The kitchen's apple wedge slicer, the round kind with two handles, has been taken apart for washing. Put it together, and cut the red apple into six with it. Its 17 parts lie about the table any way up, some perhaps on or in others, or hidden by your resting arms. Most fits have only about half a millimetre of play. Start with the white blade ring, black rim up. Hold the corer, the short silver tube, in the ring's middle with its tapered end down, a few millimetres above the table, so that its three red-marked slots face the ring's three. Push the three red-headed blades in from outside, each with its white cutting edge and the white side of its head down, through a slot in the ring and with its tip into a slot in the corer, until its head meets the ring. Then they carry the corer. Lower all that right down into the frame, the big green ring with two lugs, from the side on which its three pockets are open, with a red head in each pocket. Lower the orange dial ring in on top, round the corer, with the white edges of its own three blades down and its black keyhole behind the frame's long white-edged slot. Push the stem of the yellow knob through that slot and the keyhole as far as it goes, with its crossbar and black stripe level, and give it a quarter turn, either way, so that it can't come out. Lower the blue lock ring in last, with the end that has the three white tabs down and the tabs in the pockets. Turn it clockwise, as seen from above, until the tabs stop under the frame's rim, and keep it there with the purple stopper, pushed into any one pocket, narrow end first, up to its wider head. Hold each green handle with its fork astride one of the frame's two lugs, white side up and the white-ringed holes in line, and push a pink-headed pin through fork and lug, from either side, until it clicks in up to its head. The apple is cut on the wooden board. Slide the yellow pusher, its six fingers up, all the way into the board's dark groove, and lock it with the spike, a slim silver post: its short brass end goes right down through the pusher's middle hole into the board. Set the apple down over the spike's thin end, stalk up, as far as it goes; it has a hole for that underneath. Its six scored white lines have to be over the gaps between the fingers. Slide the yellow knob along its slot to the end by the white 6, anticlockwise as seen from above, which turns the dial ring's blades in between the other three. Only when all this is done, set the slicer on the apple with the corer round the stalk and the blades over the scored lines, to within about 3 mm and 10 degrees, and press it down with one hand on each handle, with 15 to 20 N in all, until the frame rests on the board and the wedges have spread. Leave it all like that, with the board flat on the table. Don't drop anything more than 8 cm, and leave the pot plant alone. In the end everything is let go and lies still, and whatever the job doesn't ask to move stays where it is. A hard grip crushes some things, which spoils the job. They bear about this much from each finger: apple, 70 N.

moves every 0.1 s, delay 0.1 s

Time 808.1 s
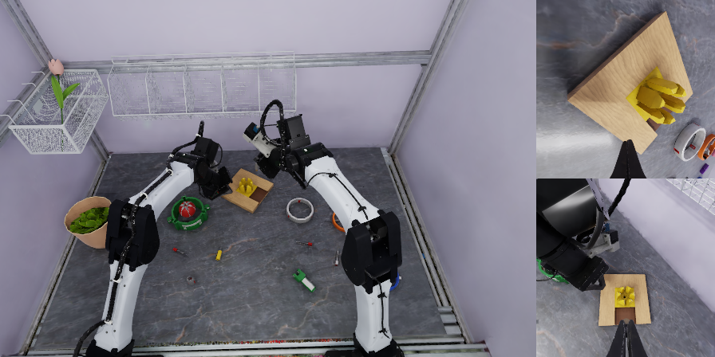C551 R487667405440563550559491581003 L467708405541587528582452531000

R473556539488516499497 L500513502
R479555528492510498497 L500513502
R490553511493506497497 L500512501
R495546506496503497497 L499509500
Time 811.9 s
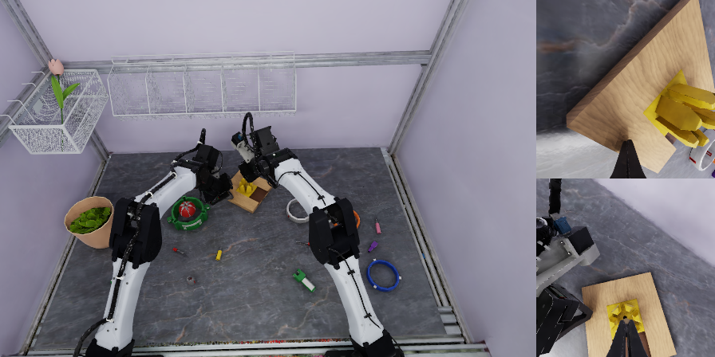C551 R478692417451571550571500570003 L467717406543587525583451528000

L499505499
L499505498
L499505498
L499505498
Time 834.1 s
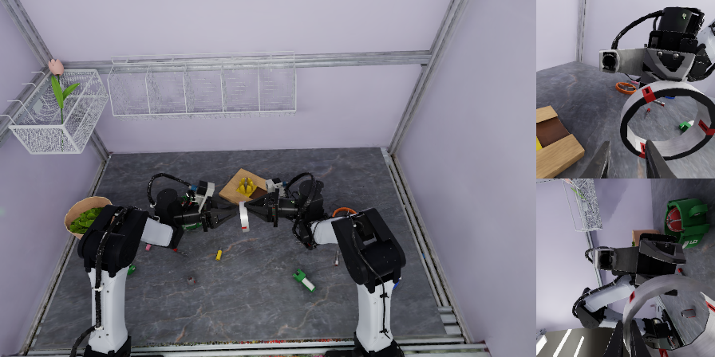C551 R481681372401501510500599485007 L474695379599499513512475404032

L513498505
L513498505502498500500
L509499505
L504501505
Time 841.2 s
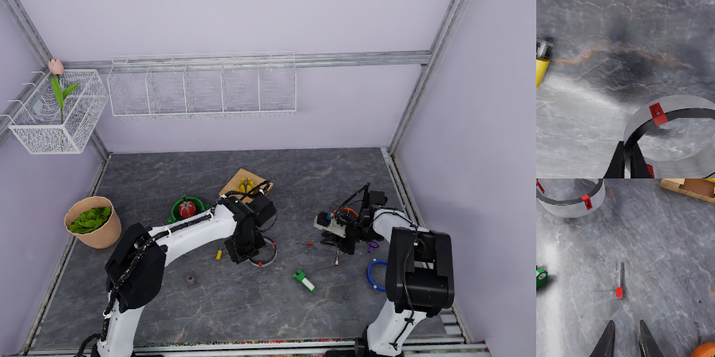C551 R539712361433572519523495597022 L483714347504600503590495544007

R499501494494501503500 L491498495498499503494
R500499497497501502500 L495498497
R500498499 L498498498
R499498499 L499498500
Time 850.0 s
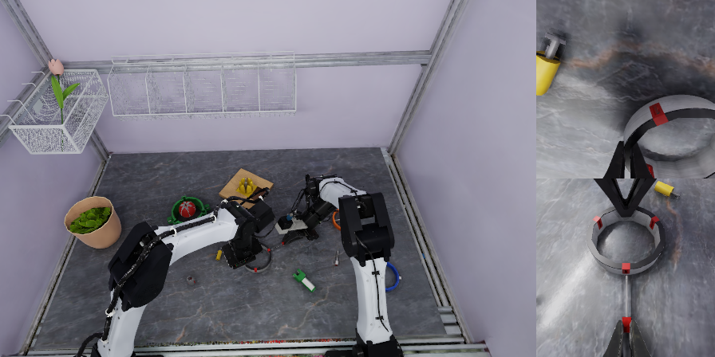C551 R511718361434567466454500589007 L480719345499600500589501546007

R496498498
R497498497
R497498497
R497498496
R497497496
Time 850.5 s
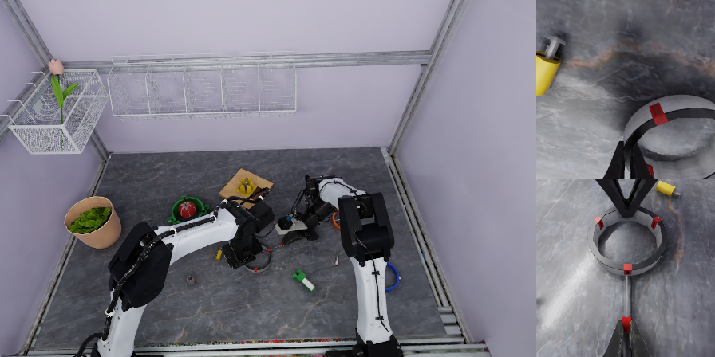C551 R511719361434567466454501589007 L480719345499600500589501546007

R496497498
R495495501
R494494503
R494494504
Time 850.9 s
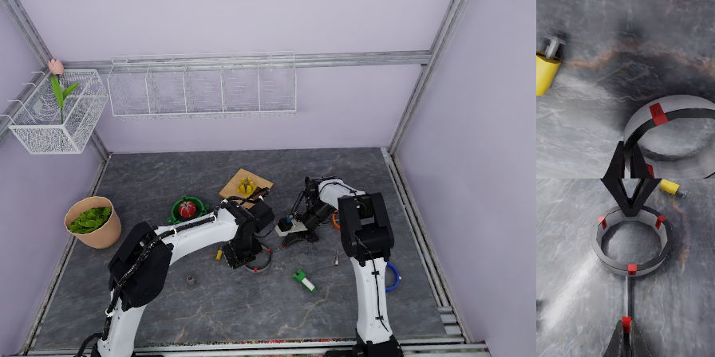C551 R510719359435567465454502589007 L480719345499600500589501546007

R494494504
R494494505
R494494504503500499494
R494494503503499499494
R494494503503499499494
R494494503503499499494
R494494503503499499494
R494494503503499499494
R494494503503499499494
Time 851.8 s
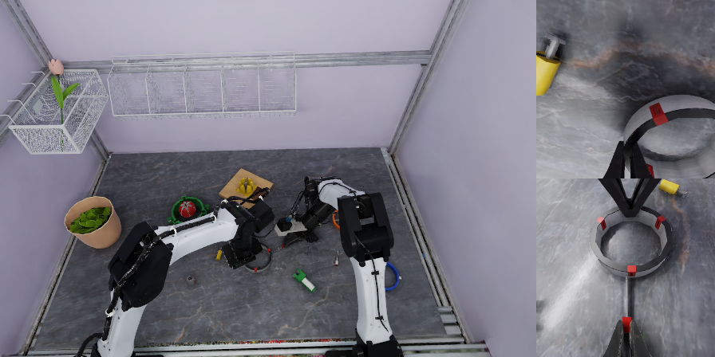C551 R510719359435567465455503589007 L480719345499600500589501546007

R495494503503499500494
R496494503503499500494
R496494503503499500494
R497494503
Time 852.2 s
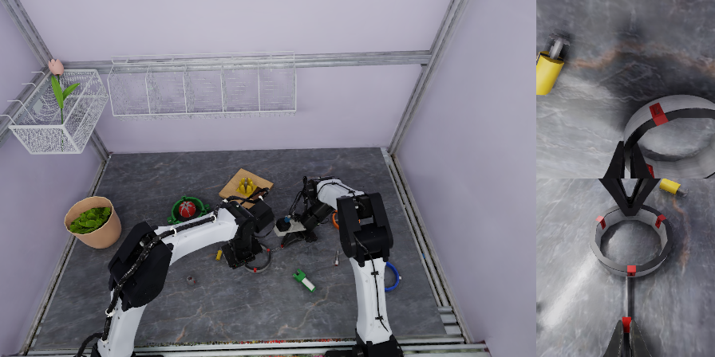C551 R510719360436568465454503589007 L479719345498600500589502546007

R497495502
R497495502
R498496501
R498497500
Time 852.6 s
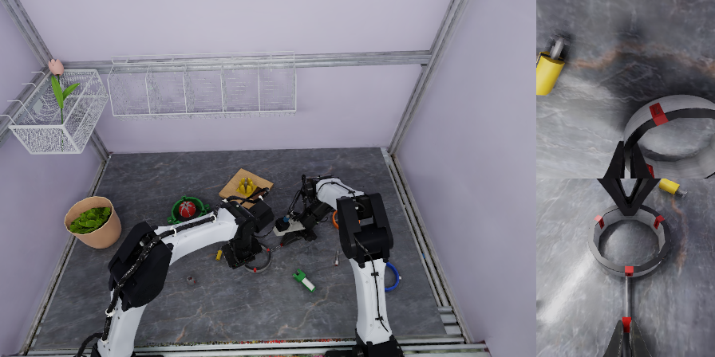C551 R509719360437570466453501588007 L479719345498600500589502546007

R499498499
R503500499
R504501499
R504501499
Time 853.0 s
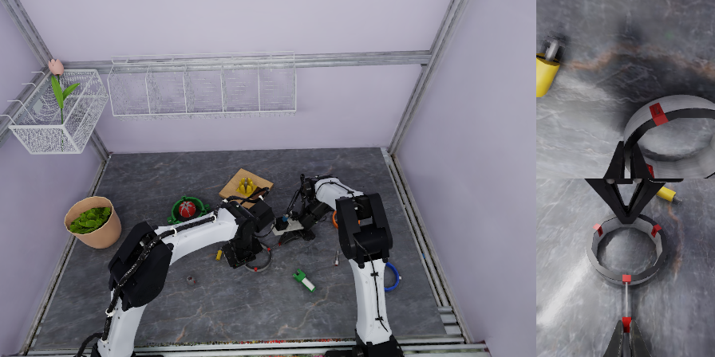C551 R508718360436569466453500588007 L480719346499600500589501546007

R504501499
R503501499
R502501498
R502501498
R502501498
R502501498
R502501498
R502501498
R501501498
R499501498499501500494
R499501497
R498502497
R497502497
R496502497
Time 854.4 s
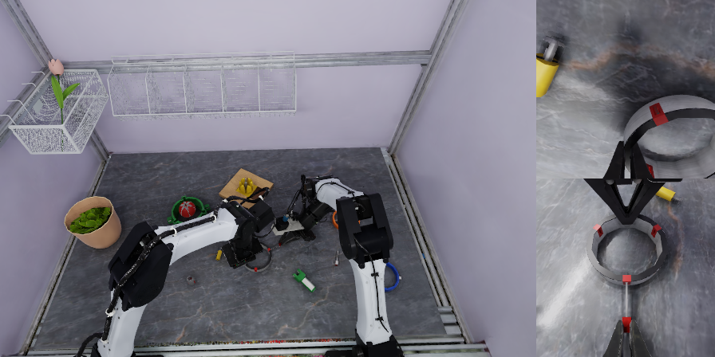C551 R508718360435568466454500589007 L480719346499600500589501546007

R496501497
R496500497
R496501497
R495501498
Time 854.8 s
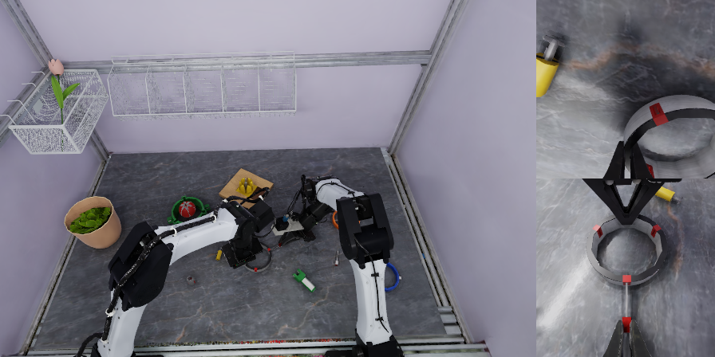C551 R508718360435568466455501589007 L480719345499600500589501546007

R494501497
R494501496
R494501496
R494501497
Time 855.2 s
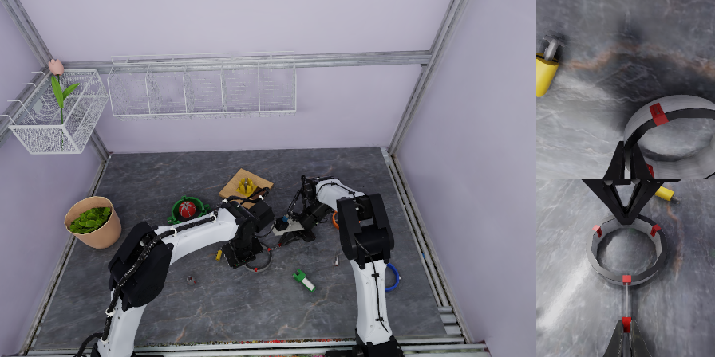C551 R508718360435568467455501590007 L480719345499600500589501546007

R494501497
R494501497
R495501497
R496501498
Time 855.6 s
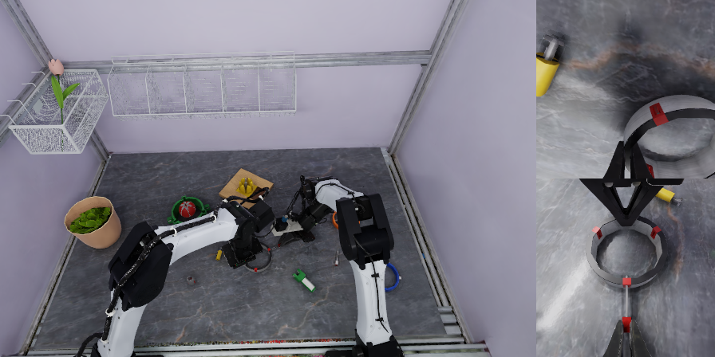C551 R507718359435568467455501589007 L480719345499600500589501546007

hold
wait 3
R499500499
R498500499
R496500499
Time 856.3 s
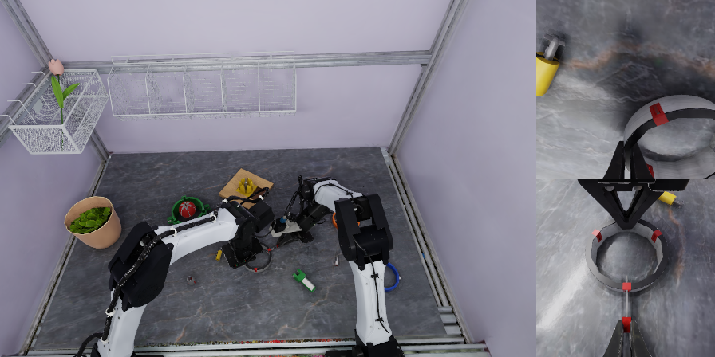C551 R506718359435568466454500589007 L480719345499600500589501546007

R495501499
R496501499
R497501499
R498501499
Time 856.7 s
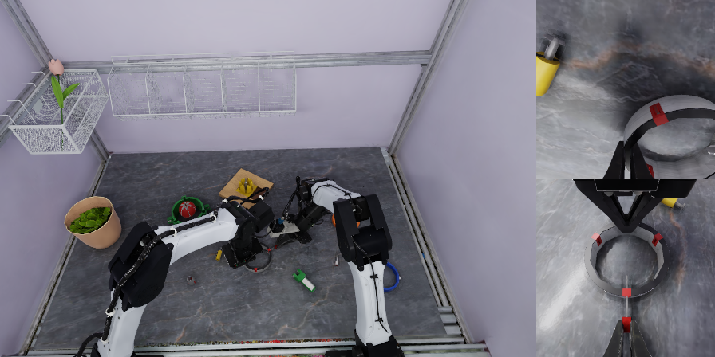C551 R505718358435568466454501589007 L480719345499600500589501546007

R497501498
R498501499
hold
hold
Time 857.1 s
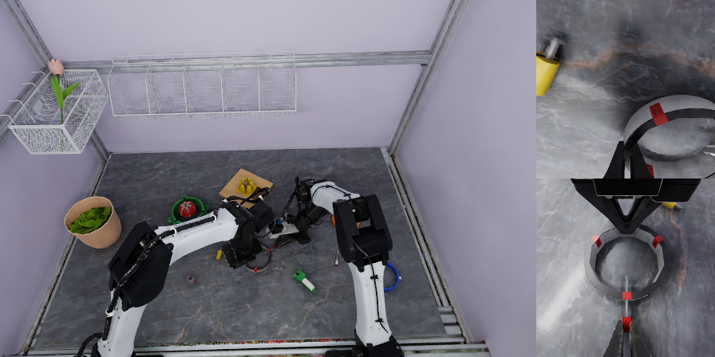C551 R504718358435568467454500589007 L480719345499600500589501546007

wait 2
R500500500500499500516
R500500500500499500516
R500500500500499500513
hold
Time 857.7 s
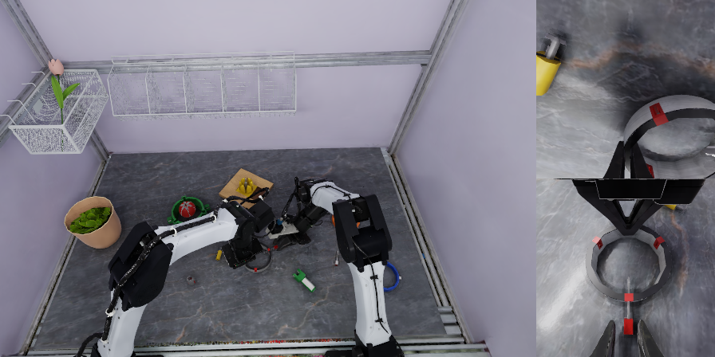C551 R504718357435568466454501589021 L480719345499600500589501547007

R501501502
R500501503
R500501503
R500501503
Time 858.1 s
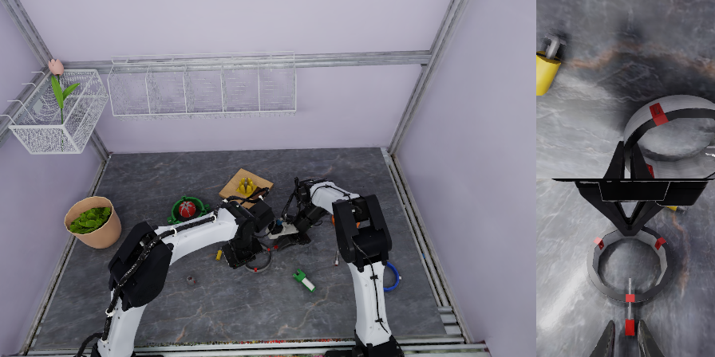C551 R504718357435568466454501589021 L480719345499600500588501547007

R500501503
R500501502
R501502501
R501502500
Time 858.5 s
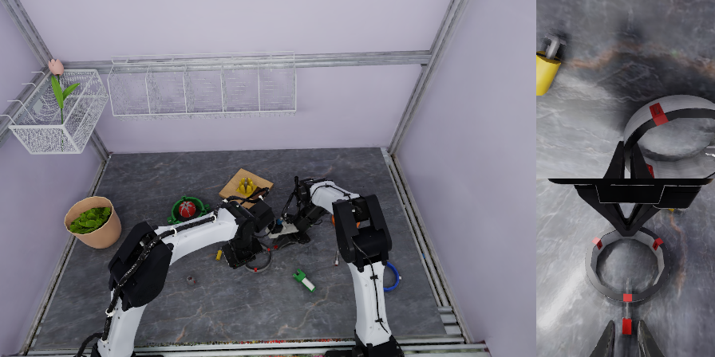C551 R504718358435568466453500588021 L480719345499600500588501547007

R501502500
R501502500
R501502500
R501502500
R500502500
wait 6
R511493505500501498500
R522486510499502497500
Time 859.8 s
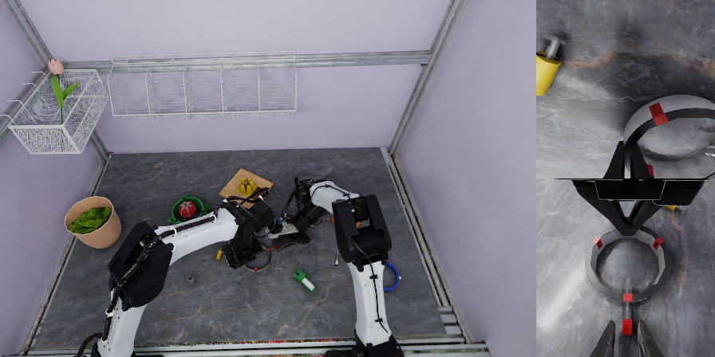C551 R504718358435568466453500588022 L480719345499600500589501547007

R528488508494510490500
R531495502487518483500
R529501493482524477500
R527499491480527474500
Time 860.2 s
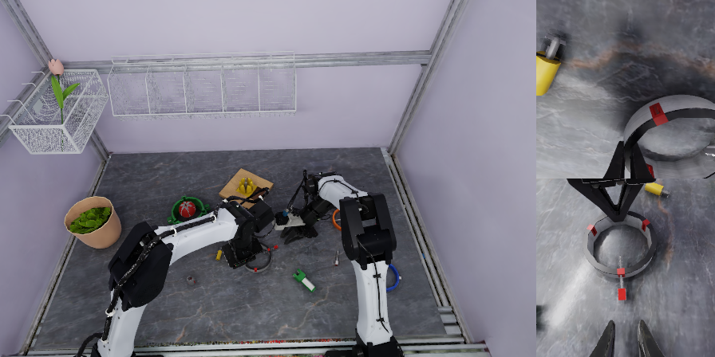C551 R511716362438572468463509593022 L480719345499600500589501546007

R533495492480537469500
R538491494480545465500
R543491494482552464500
R545491498485555463500
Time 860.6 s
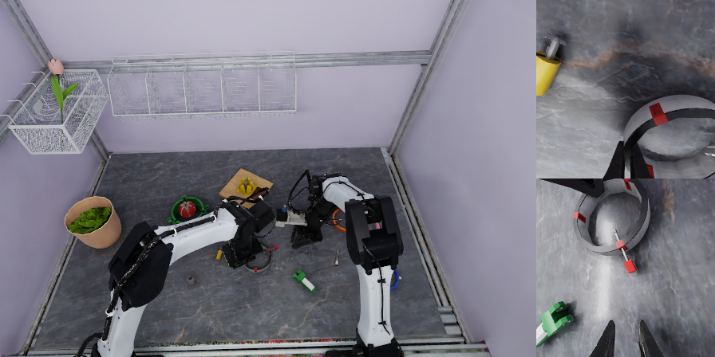C551 R519716358450581470501536593022 L480719345499600500589501546007

R545494498488558465500 L504500497500502500494
R545494500490560466500 L509499495500503500494
R545494500494562468500 L512499494500504500494
R545493502497563468500 L516499493500505500494
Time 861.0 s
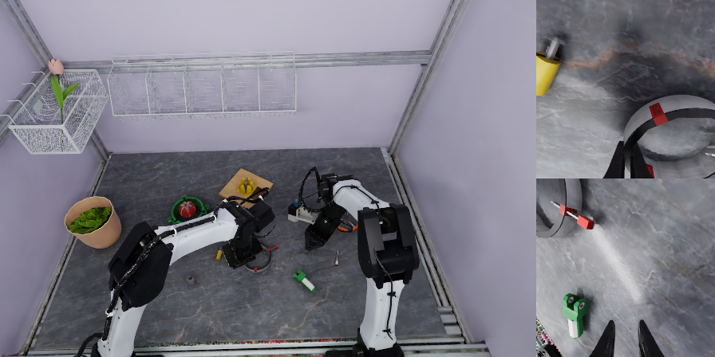C551 R530714355466591478560539570022 L480719345499600500589501546007

R545492501501564470500 L519499492499505500494
R546491502504565472500 L521499493499505499494
R544491501507562475500 L520500495499504499494
R542491502509558477500 L519500496499503498494
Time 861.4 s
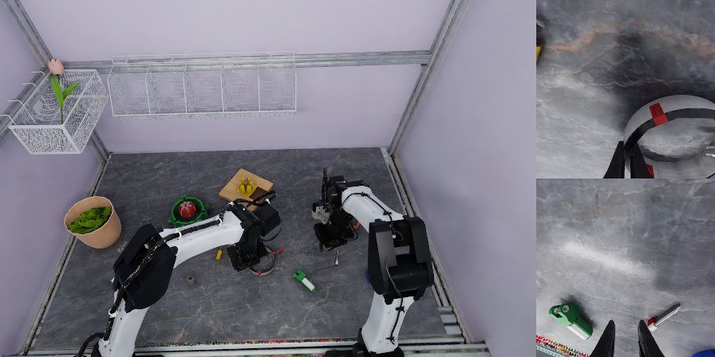C551 R542713352484598487596518520022 L483719343498600501591502542007

R532492503509543483500 L516499497499503498494
R524493503509530488500 L512499498
R516494505508518492500 L510499498
R512495506508510494500 L510499499
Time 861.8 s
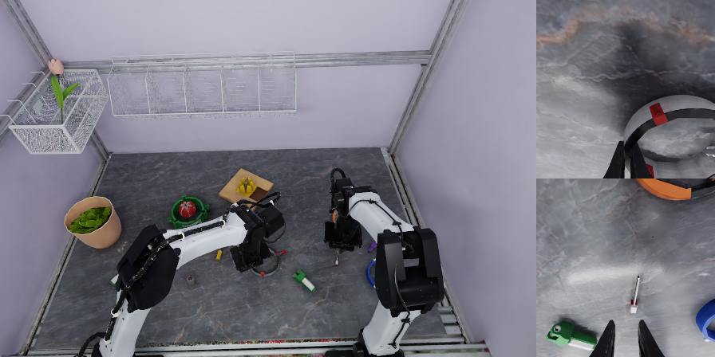C551 R549711351495600493598504481022 L485719343498600501592501540007

R509495507507506496500 L510499499
R508495507507504496500 L510499499
R507494507507503497500 L509499499
R507494507507502497500 L506499498
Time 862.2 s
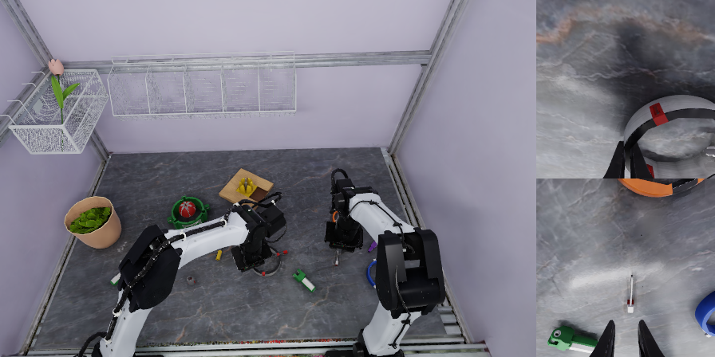C551 R550711351497600494597502476022 L486719343498600501592501539007

R506495506506501497500 L504500498
R505497505504501498500 L503499499
R502500503 L502499500
hold
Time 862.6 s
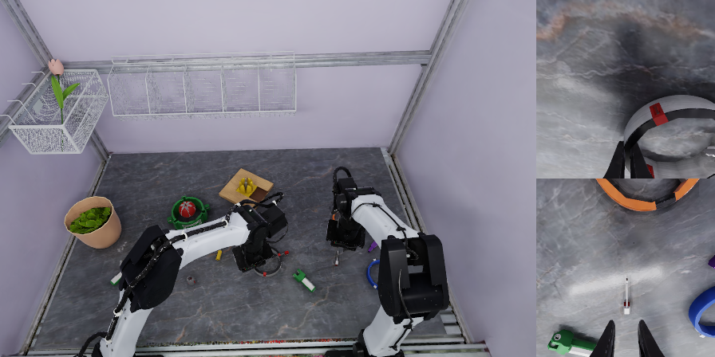C551 R551710352499600499597501475022 L487719342498600501592501539007

hold
hold
hold
hold
